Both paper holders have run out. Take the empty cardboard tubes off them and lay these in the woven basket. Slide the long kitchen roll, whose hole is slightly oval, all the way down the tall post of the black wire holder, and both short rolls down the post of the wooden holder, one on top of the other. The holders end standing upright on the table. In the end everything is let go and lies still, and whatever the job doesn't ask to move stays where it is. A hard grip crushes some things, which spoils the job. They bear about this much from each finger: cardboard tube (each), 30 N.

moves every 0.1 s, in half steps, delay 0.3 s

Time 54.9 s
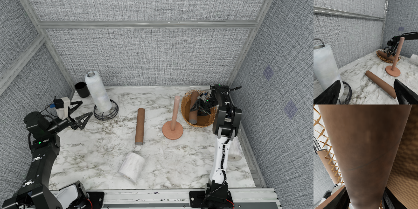C552 R557712398436576505575564482049 L420646360571502570570497429090

hold
hold
hold
hold
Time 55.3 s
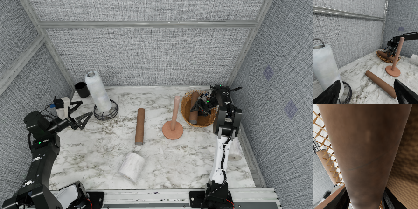C552 R558713398436576505575564482049 L420646360571502570570497429090

hold
R499502497500500500520
R501502498500500500520
R500500500500500500512
R501494503
R501494503
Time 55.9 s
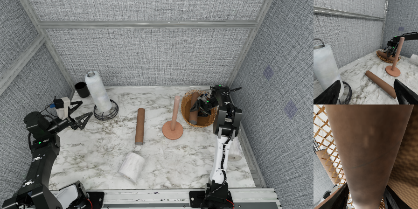C552 R558714398436576505575564481063 L420646360571502570570497429090

R501494503
R512470500503502499500
R523446498504504500500
R535418493506506499500
R540398489508508498500
R509382501512506491500
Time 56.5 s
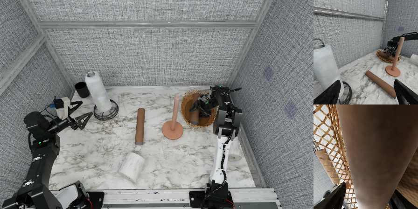C552 R559713398436576505574564481069 L420646360571502570570497429090

R479370515519502484500
R440362533525502478500
R408364539528502477500
R401386535525504482500
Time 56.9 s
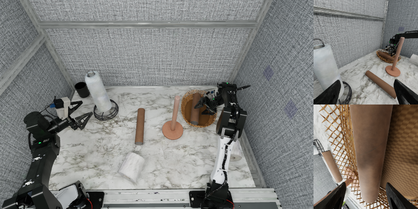C552 R565703400438578512575563480069 L420646360571502570570497429090

R414406534524508484500
R431420535525510487500
R462436531521512489500
R457432532525512490500
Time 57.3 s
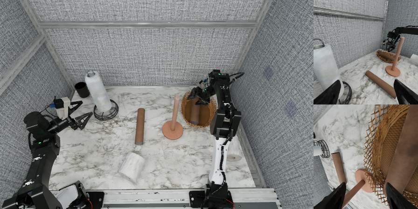C552 R550689404444581517581558490069 L420646360571502570570497429090

R445430532528510489500
R430424534531508488500
R439432523526506492500
R437436522524506491500
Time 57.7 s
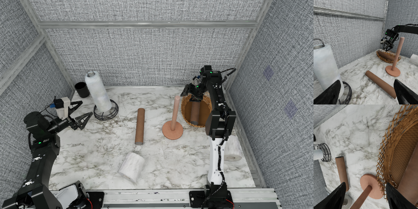C552 R541685409450583524584554490069 L420646360571502570570497429090

R437436522525508490500
R429430524529510487500
R442438521527508491500
R436442512527508491500
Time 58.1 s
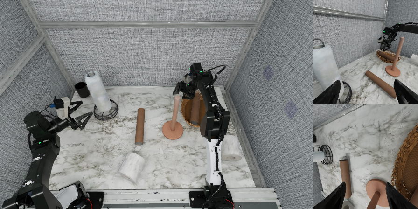C552 R530682411453584528586550494069 L420646360571502570570497429090

R437440511527510491500
R429438508528510489500
R445438509526510492500
R439440500524508491500
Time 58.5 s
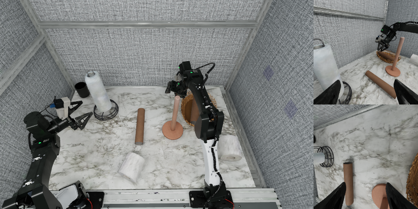C552 R519681411457584532589546498069 L420646360571502570570497429090

R439438496524510491500
R431438490526512488500
R448436496525510494500
R445440487523510493500
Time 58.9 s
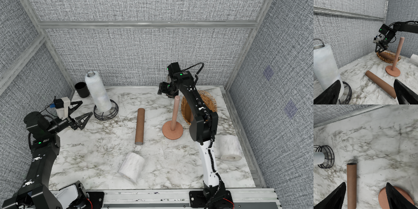C552 R508681409462586535592540500069 L420646360571502570570497429090

R448444482522512490500
R444446473522514488500
R454446479520512494500
R457454467517510492500
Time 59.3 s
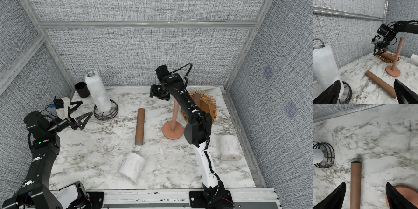C552 R498681405469587538594533502069 L420646360571502570570497429090

R466462460512512488500
R467472451509512485500
R475470461510510487500
R473478453507510485500
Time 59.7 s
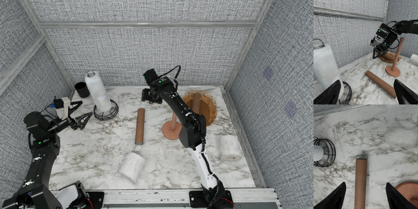C552 R488682399476588540597525502069 L420646360571502570570497429090

R480488448505510484500
R479498438503512480500
R488496455502510485500
R485498451502508485500
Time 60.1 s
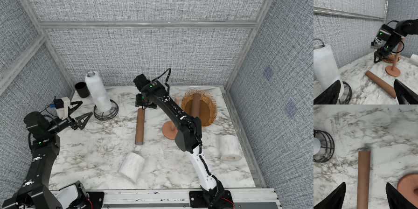C552 R481683390484591539599517502069 L420646360571502570570497429090

R491502454502508485500
R491508457502510485500
R491512457502508485500
R496504469503508488500
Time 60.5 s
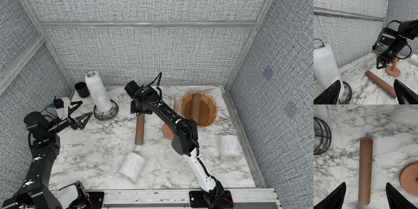C552 R477686381490592537600510502069 L420646360571502570570497429090

R499506478504508490500
R501506487505508491500
R500508488505506491500
R497508486505504491500
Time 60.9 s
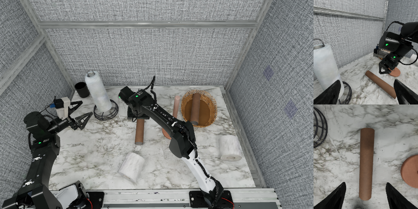C552 R474688375495594535600505502069 L420646360571502570570497429090

R495506485504504493500
R497508486504504493500
R498510487504504493500
R499508490504504493500
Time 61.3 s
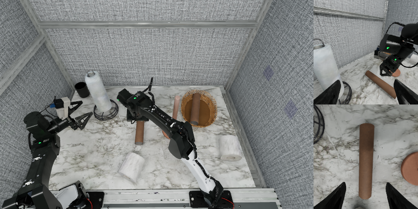C552 R474690373497594534600502502069 L420646360571502570570497429090

R500500496508504495500
R500496500508506498500
R502494504508506498500
R499486506510506499500
